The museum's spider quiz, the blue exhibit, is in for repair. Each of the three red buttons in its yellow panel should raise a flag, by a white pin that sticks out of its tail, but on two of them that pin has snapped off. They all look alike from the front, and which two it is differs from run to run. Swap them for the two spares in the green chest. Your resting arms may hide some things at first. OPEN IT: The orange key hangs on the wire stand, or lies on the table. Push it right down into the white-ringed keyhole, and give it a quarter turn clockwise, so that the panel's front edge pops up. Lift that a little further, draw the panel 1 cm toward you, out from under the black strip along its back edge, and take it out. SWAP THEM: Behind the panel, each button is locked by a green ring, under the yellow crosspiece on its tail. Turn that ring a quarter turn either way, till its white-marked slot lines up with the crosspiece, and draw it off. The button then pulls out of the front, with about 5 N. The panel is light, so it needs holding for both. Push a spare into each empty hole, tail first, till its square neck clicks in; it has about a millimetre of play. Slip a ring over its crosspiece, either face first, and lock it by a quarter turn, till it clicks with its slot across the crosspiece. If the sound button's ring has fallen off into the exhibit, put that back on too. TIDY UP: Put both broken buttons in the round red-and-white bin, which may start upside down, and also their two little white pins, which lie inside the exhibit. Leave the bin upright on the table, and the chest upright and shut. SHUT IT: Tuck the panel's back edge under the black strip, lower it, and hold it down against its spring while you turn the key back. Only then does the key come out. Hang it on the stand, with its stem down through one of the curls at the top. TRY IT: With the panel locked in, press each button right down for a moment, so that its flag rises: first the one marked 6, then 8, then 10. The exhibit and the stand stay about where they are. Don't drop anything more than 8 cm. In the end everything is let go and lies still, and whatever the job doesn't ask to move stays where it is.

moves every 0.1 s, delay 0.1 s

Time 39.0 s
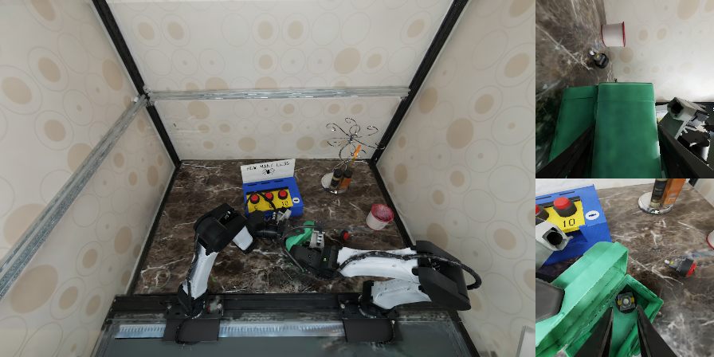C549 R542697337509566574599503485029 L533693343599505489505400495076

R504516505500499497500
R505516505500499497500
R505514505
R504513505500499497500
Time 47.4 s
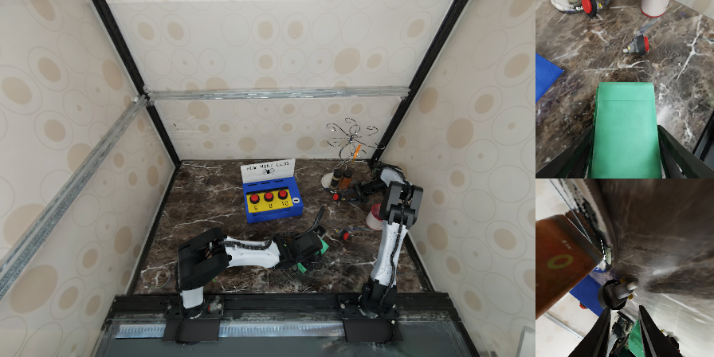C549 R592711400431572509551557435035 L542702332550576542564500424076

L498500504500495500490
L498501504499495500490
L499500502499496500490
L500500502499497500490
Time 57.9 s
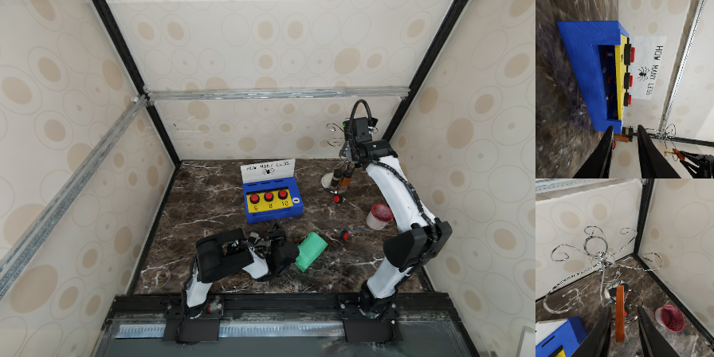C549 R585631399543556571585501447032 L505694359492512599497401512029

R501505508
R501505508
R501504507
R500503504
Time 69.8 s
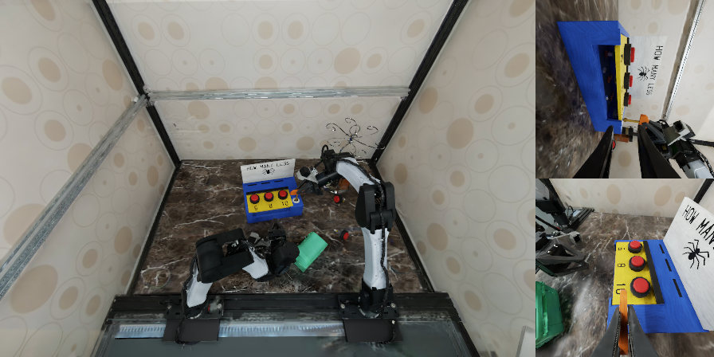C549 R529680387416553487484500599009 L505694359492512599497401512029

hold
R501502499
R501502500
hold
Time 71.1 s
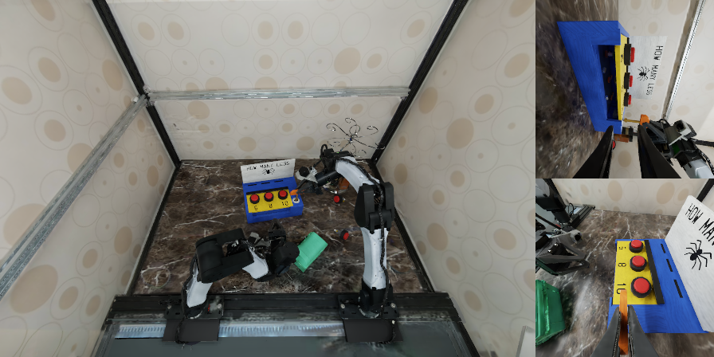C549 R529681387417554486483500599009 L505694359492512599497401512029

R503504502
R502505502
R502506502
R502507502
R502508501
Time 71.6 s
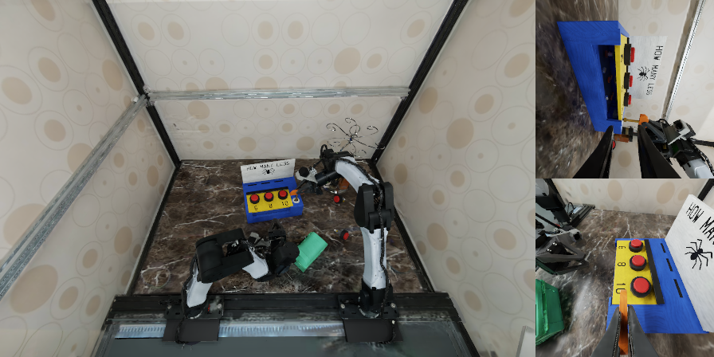C549 R529681387417554486483499599009 L505694359492512599497401512029

R503507501
R503507500
R503506500
R503506500
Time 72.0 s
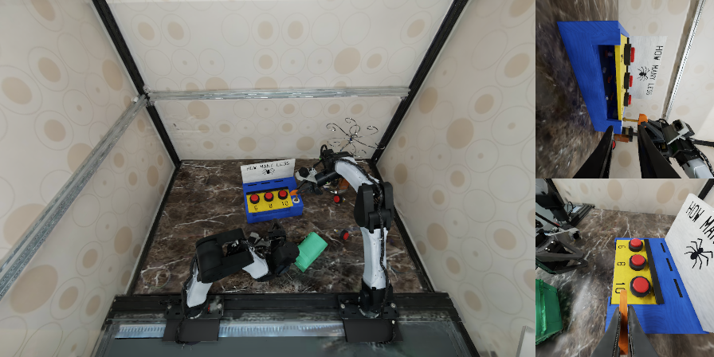C549 R529682387417554486483499599009 L505694359492512599497401512029

R502505500
R502505500
R502504500
R501502500
R501500500
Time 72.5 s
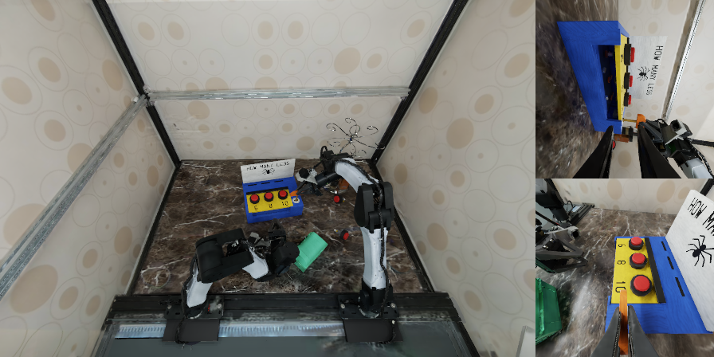C549 R529683387417554486483499599009 L505694359492512599497401512029

hold
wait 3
R501501500
R501503500
R501506500
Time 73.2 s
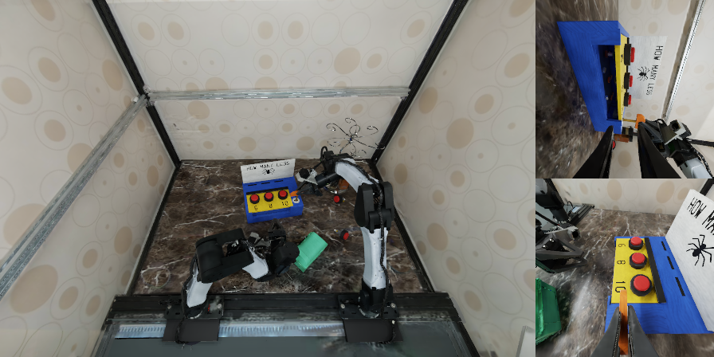C549 R529683387416553486484499599009 L505694359492512599497401512029

R501508500
R501509501
R501509500500500498492
R501508500
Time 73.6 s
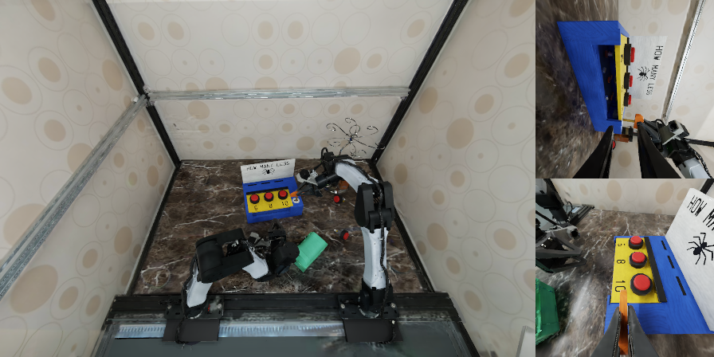C549 R529685387416553487484499599009 L505694359492512599497401512029

R501507500
R501506500
R501505500
R501505500
R500505500
R501505500
R501505500
R501504500
R501504500
R501504500
R500504500
R500503500
R500503500
R501503501
R501503501
R500503501
R500503500
R501503501
R501503501
R501503501
R501503501
R501503501500505499492
R501502501500510499492
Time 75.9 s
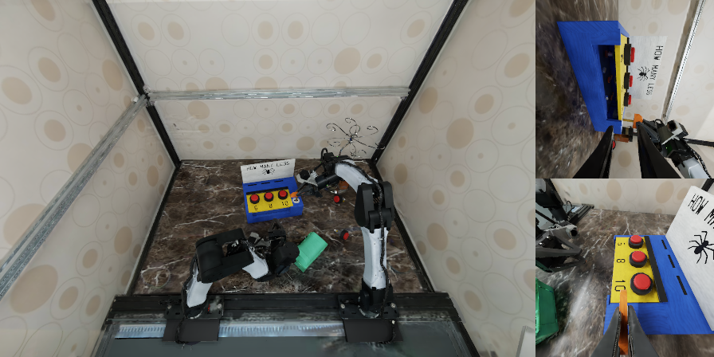C549 R529685387416552487484499599009 L505694359492512599497401512029

R499503500501516499492
R498503501500521499492
R499502502499524499492
R499502503497526498492
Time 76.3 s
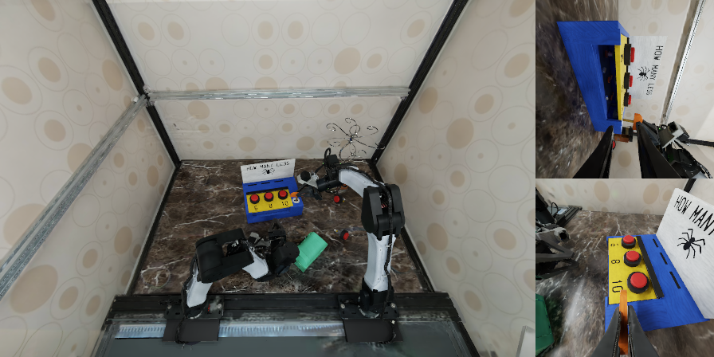C549 R530685387414551500498496600009 L505694359492512599497401512029

R500502503496528499492
R500502504496529499492
R501502503496529500492
R501502503495529500492
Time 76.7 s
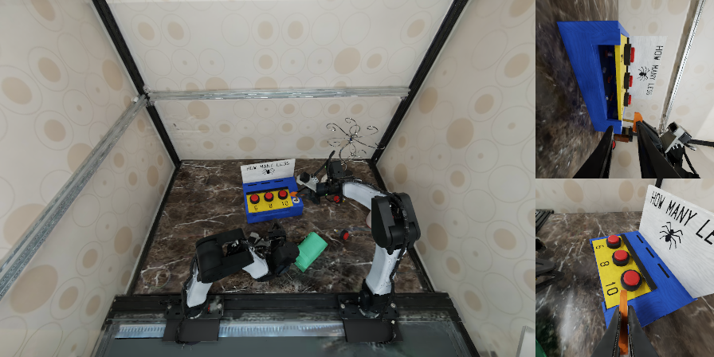C549 R529685387417552521522495597009 L505694359492512599497401512029

R502502503496529501492
R502502502496529501492
R503502502497529502492
R503502501497529502492
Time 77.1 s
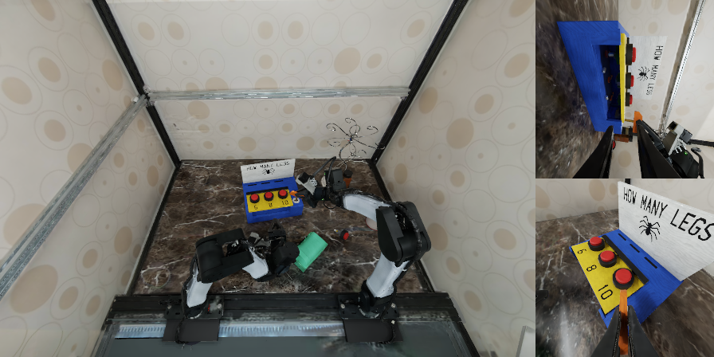C549 R529685388426552542547497588009 L505694359492512599497401512029

R503502500497529502492
R504502500497529502492
R504502499497528502492
R504502498497528502492
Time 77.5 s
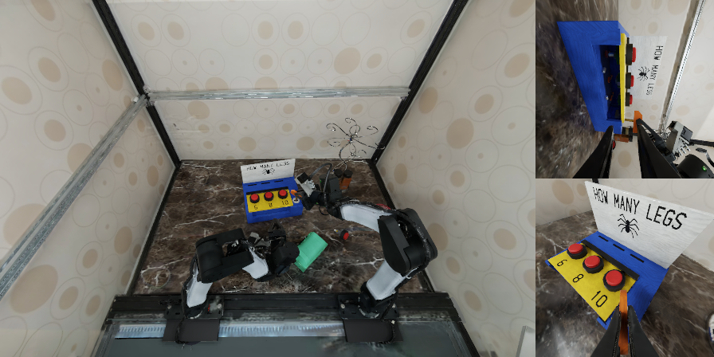C549 R529685388440552560570497572009 L505694359492512599497401512029

R505503498497527503492
R505503498498527503492
R505503497498527504492
R505503497498527504492
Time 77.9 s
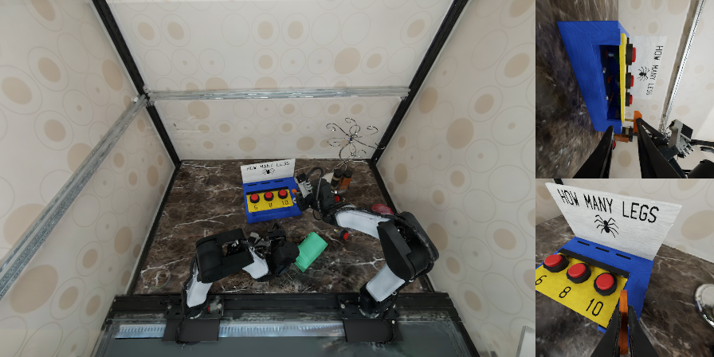C549 R529685389456553573585497553009 L505694359492512599497401512029

R505503496498526504492
R505503496498526504492
R504503496497525504492
R504503496496525504492
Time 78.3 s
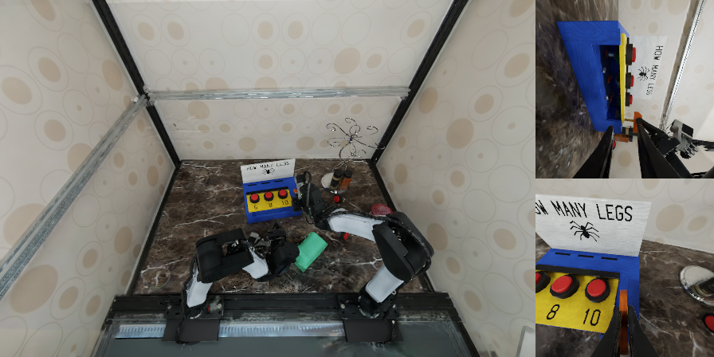C549 R530685389481551584597497524009 L505694359492512599497401512029

R504503496496522504492
R504504496496519504492
R504504496496508504492
R504503496496499504492
